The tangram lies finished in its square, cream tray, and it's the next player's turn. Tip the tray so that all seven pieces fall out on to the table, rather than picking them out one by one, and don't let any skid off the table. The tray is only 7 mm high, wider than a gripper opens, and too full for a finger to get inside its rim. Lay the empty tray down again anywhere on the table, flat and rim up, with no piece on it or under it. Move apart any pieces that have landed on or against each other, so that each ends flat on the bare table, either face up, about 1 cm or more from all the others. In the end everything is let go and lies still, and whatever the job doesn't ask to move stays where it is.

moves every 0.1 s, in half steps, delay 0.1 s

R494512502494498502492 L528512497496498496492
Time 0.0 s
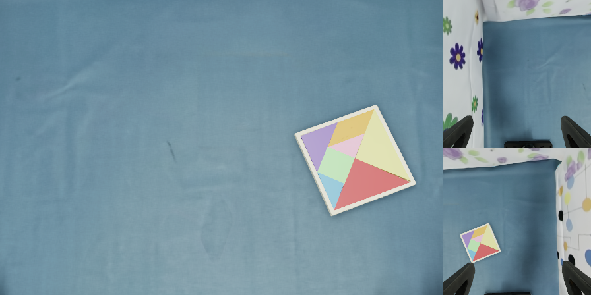C573 R592639318502589546600500496094 L414640320502590543600499498094

R490526504488494503492 L556522495492496494492
R480552507478490507478 L604544489481490489479
R470572507468486510482 L633556486477484485483
R462586508463482512474 L647564483473476483474
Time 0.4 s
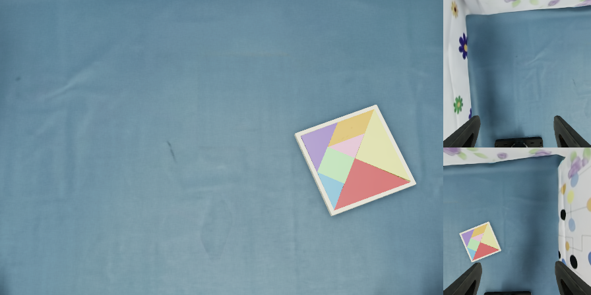C573 R592642319500591542600501497074 L426645319507593536600494494074

R460588506461480512483 L645570485471468483482
R460588500459478514474 L646574491471464483474
R456586496459478514483 L646578493471462483483
R456584492459478516474 L650576495471462481475
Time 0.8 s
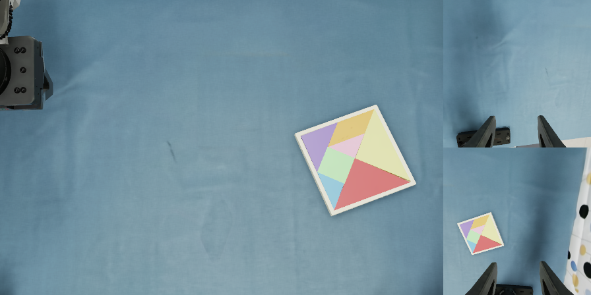C573 R588655323494597525600505504041 L453656315514597521599486500041

R453586488457476516482 L654574495471464481483
R455584488457478518478 L660576492471466479478
R453584488455478518486 L666576490471470475486
R453584484453478518488 L670572490471470473488
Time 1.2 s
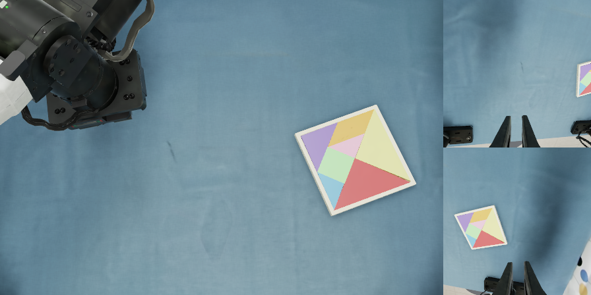C573 R584669326489599507599511512008 L477669313517598508597482514008

R453582480453478518500 L674570490469472471500
R457578478453478518500 L678568491469474471500
R459572478453478520500 L682564491470474469500
R461568480453478520500 L678568489470476469500
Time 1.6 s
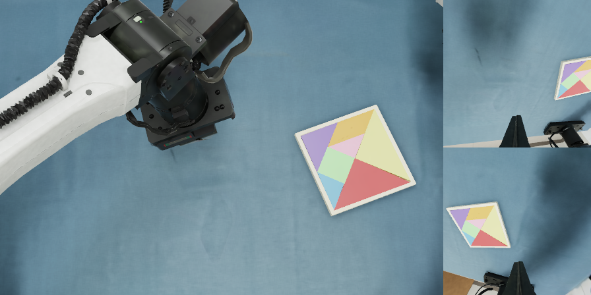C573 R579684327484598486597519518000 L502684311525597495593477528000

R461564482453478520500 L676572487468476469500
R461560474465484516500 L630570494477482475500
R462556466475490513500 L586564500485488483500
R466542464483494511500 L548544504491492488500
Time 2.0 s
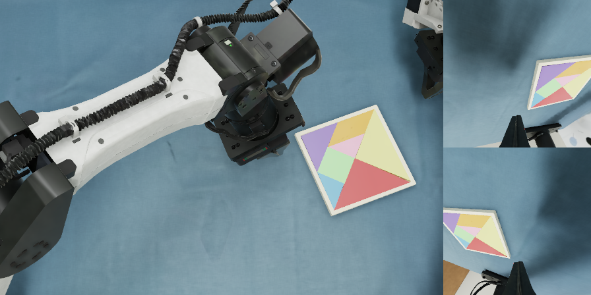C573 R576697328481593469594527522000 L524699309535593486588473539000

R471538471487496511500 L532534504496496490500
R477524479490498508500 L520526497494498494500
R481516481488498509500 L512522491494500498500
R483510479488500509500 L503520488492500500500
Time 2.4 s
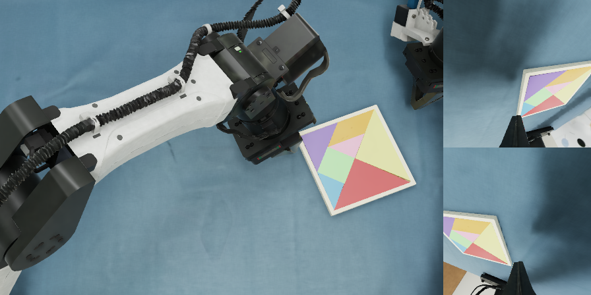C573 R574702327481593467593528523000 L529702311540591488585468541000

R483506477486500509500 L501522486492500502500
R483506475486500509500 L501522484490500502500
R483504475484498507500 L499522484490500502500
R487504475486498507500 L499520484492502502500
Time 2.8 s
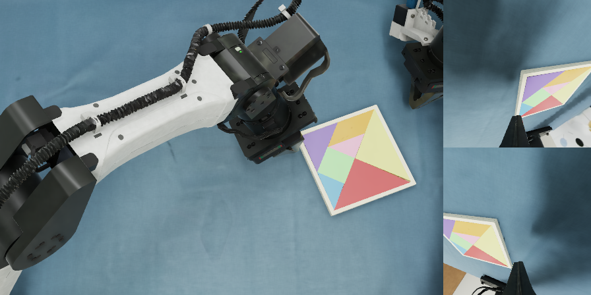C573 R573703327480592468593529523000 L529702311541590487585468542000

R489500479488498505500 L499512488
R495494480490500502500 L500504492
R497492484492500502500
R499494488494500500500
